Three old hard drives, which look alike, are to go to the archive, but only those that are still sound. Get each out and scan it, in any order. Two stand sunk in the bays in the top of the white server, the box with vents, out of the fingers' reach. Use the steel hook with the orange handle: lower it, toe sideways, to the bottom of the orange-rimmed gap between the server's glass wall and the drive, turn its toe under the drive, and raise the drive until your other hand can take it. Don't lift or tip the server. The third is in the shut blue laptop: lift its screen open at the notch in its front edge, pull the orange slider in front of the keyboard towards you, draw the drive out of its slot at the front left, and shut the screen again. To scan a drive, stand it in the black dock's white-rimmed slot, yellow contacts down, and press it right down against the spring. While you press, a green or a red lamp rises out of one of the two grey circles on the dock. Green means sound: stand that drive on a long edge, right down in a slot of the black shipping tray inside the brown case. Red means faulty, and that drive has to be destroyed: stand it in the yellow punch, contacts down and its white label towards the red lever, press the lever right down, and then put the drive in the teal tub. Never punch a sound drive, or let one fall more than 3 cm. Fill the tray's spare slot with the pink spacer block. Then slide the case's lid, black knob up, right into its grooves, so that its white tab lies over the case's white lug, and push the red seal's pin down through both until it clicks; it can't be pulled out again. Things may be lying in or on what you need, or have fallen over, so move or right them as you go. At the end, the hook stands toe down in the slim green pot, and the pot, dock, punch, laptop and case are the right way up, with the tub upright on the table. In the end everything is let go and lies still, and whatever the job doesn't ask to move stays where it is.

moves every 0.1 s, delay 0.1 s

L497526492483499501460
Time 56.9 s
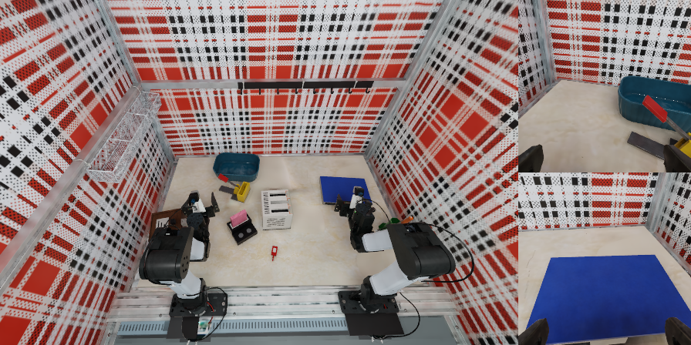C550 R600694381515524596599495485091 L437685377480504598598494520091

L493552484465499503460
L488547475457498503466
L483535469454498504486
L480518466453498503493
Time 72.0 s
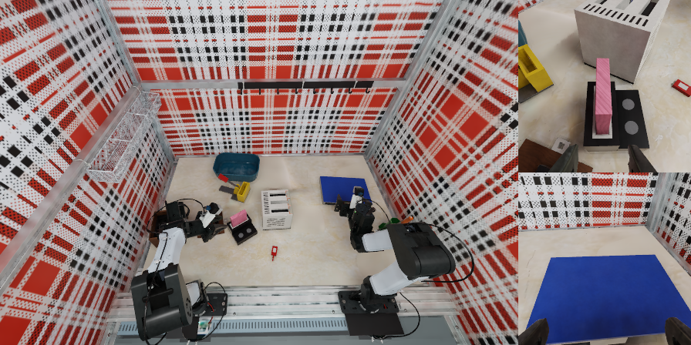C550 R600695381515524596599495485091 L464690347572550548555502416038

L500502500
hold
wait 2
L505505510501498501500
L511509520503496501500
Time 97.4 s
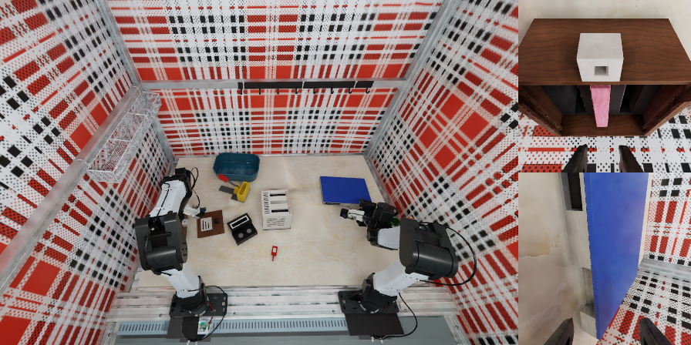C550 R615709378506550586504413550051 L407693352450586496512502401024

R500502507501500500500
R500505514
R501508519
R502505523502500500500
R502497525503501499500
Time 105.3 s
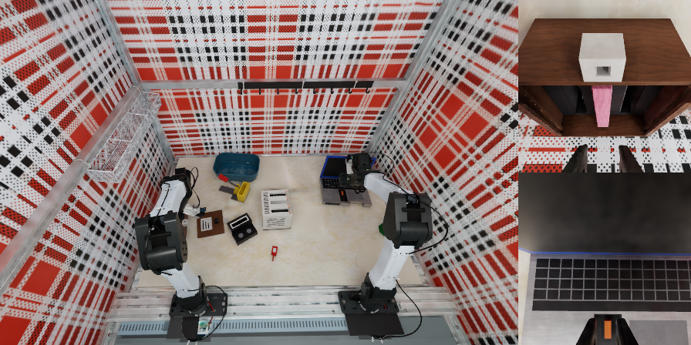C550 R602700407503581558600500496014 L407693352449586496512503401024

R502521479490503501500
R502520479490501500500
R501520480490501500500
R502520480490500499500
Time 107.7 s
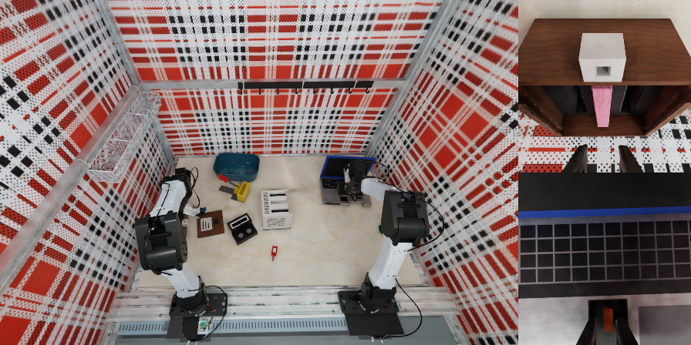C550 R602712401503587550600501492014 L407693352449586496512503401024

R503499501
R503503501
R503506502
R503510500
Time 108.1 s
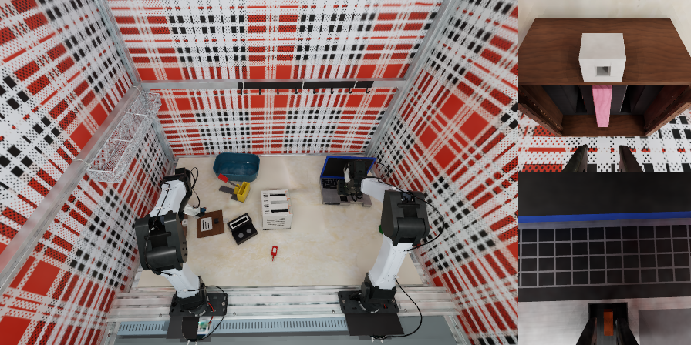C550 R602712402503586551600501492014 L407693352449586496512503401024

R503514497
R503510497
R503506498
R503501501
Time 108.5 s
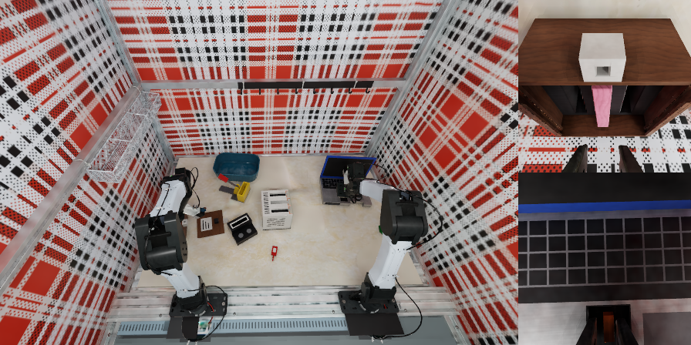C550 R602715401503586550600501493014 L407693352449586496512503401024

R503500500
R503501499500500500486
R503501499499500500486
R502501499499500500494
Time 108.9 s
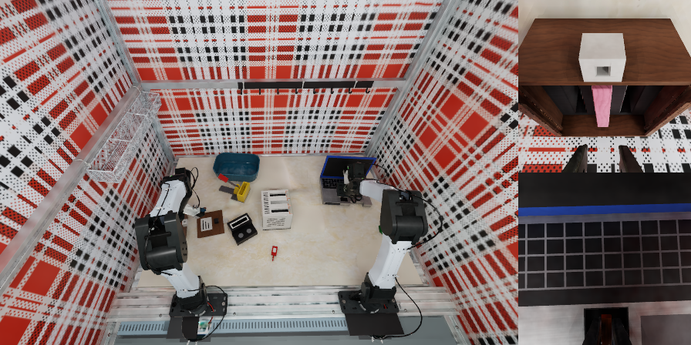C550 R602715402504586551600500492007 L407693352449586496512503401024

R501501499499500500494
R501501499500500500494
R501501495
R500500491
R499501486
R499501482
R499501484
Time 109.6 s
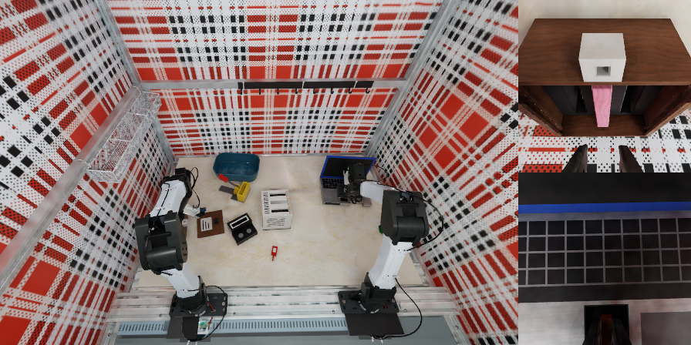C550 R602715401504585552600500493007 L407693352449586496512503401024

R499501482497501501494
R499501480496501501494
R498501479496501501494
R498501479496501501494
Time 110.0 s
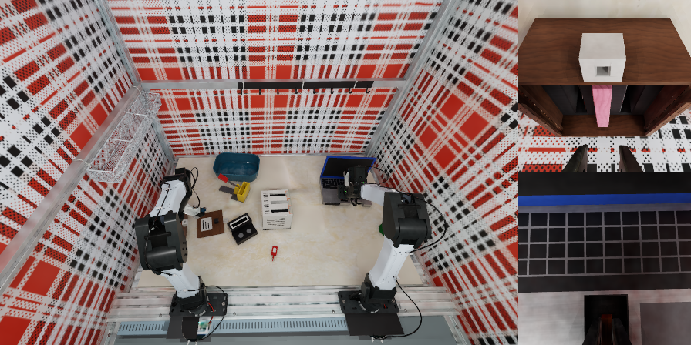C550 R602715399504584554600500493007 L407693352449586496512503401024

R498502479496501501494
R498502479496501501494
R498502482495501501494
R498502484495501501494
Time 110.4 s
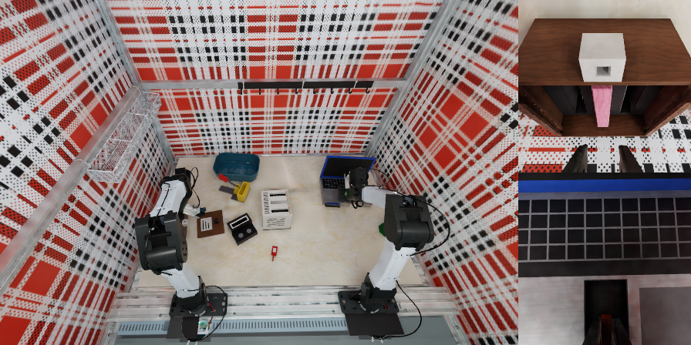C550 R602715396503584554600500493007 L407693352449586496512502401024

R499501486495501501494
R499501486495501501494
R499501486495501501494
R499501486496501501494
R499501487496501501494
R499501489496501500494
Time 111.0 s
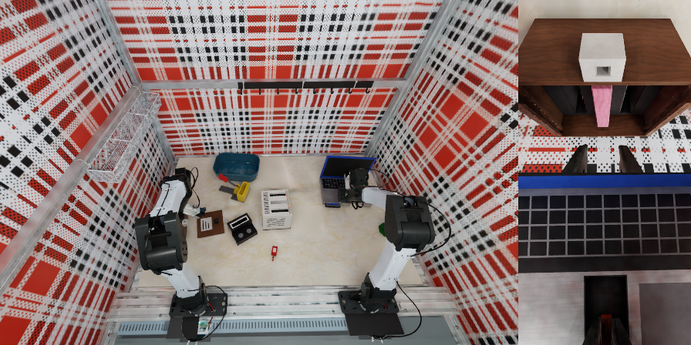C550 R602715395503584554600500493007 L407693352449586496512502401024

R499501492497501500494
R499501495
R500501497
hold
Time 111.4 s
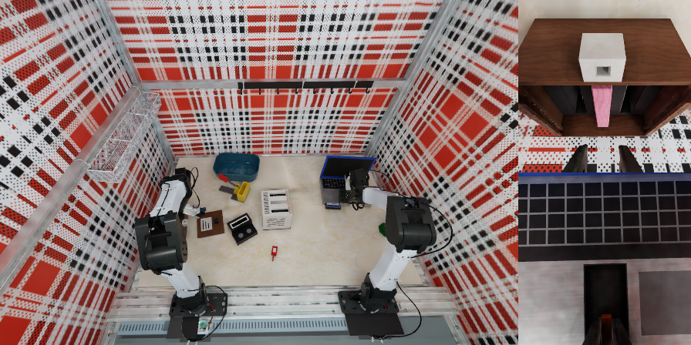C550 R602715393503585552600501493007 L407693352449586496512502401024

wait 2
R501500499499500500514
R501500499499500500508
R501500499499500500505
R499498505
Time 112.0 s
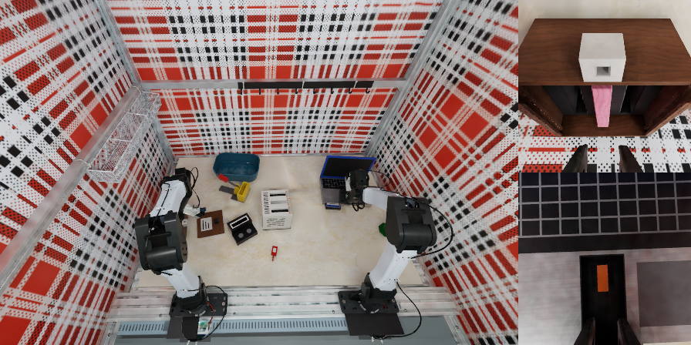C550 R602716392504587549600500492017 L407693352449586496512502401024

R499498506
R499498506
R499499505
R499495504500499500500
R499492502
R499485503
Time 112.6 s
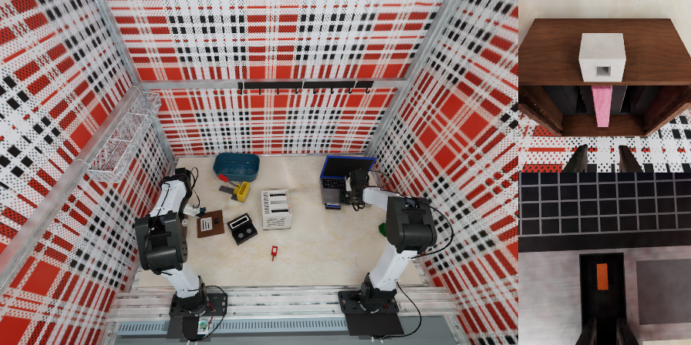C550 R602715391504587548600500491015 L407693352449586496512502401024

R500479504
R500472507503499500500
R500467510506499500500
R499471513507499500500
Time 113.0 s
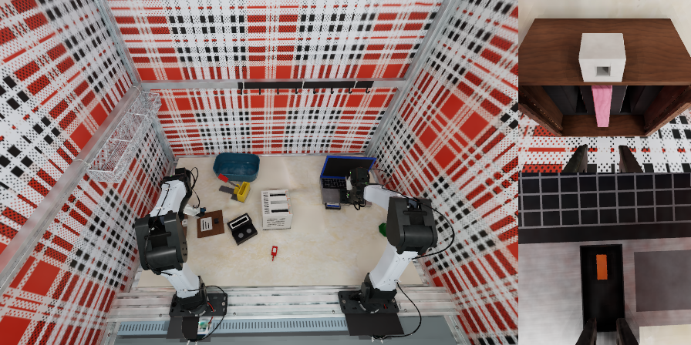C550 R602713390504590544600500491015 L407693352449586496512502401024

R499477513508499500500
R494485503503500500500
R488490493499502501500
R481489487497502501500
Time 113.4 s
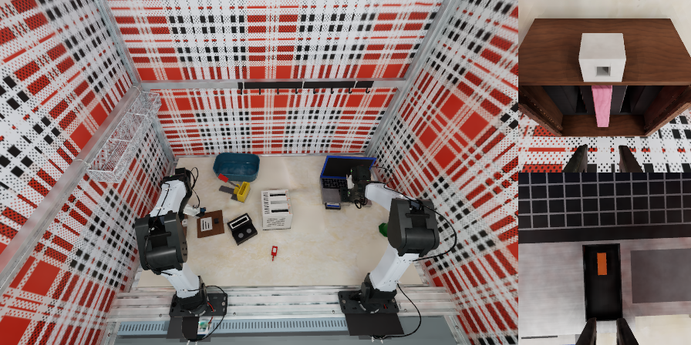C550 R602710389504590544600500491015 L407693352449586496512502401024

R475488486497502501500
R478488489499501501500
R482489492500502501500
R486490494501502500500
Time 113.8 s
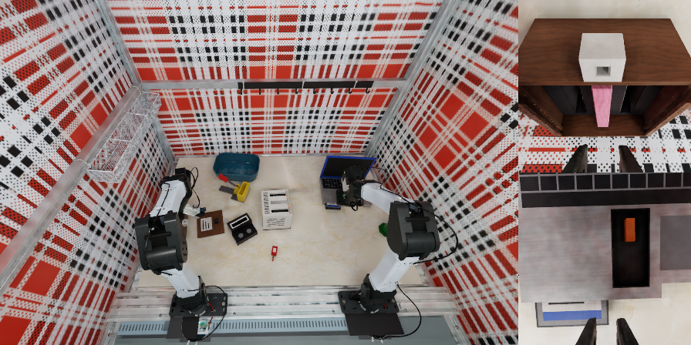C550 R595710382502593536600500492015 L407693352449586496512502401024

R487491496501502500500
R488492498
R490492500503501500500
R493492503504501500500
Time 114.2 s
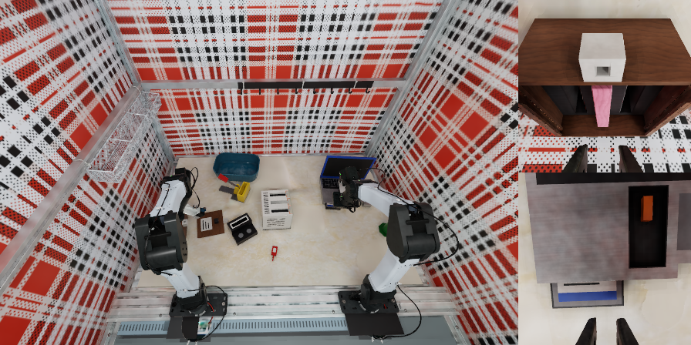C550 R591709379503595532600500492015 L407693352449586496512502401024

R493492504504501500540
R493492504504500500540
R491492503504500500540
R491492504504500500538
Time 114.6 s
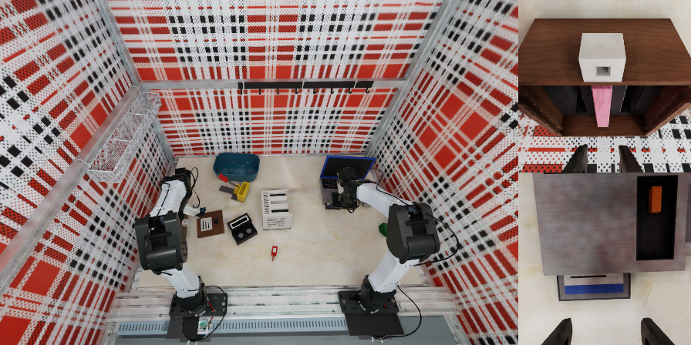C550 R589709377503595530600500492058 L407693352449586496512502401024

R494491506505500500528
R496492507505501501510
R498491508506501501500
R498491509506501501500
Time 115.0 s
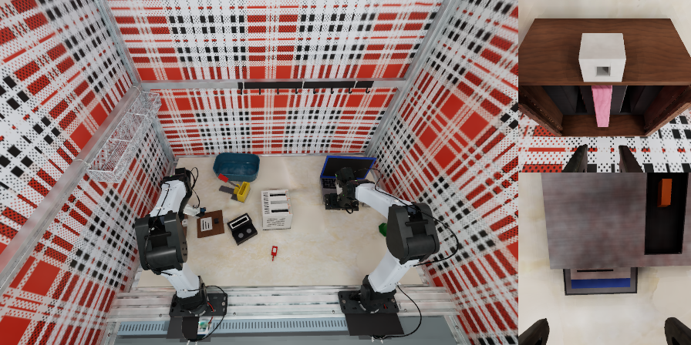C550 R588709376503596529600499493090 L407693352449586496512502401024

R498491509506501500500
R498492509506501500500
R498493509505501500500
R498495508505500500500
R499497506503500500500
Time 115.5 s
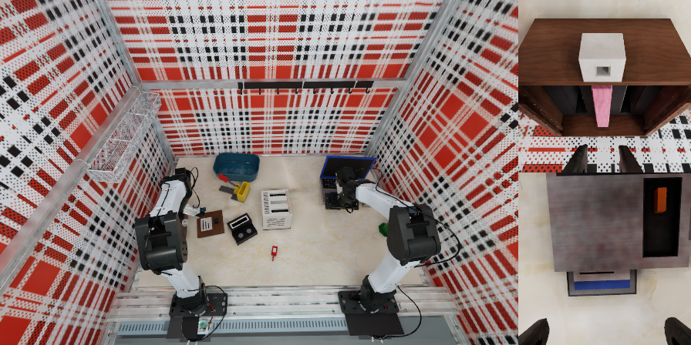C550 R587707377503595532600500492090 L407693352449586496512502401024

R500498504
R500500501
hold
hold
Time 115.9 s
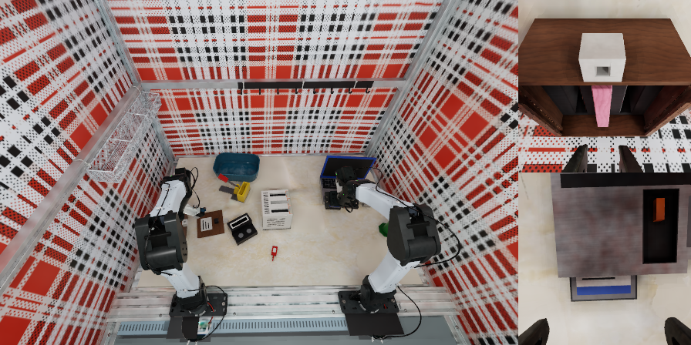C550 R587707379503594535600500492090 L407693352449586496512502401024

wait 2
R499508503501500500500
R498514508503499501500
R499521508502499500500
R500524508
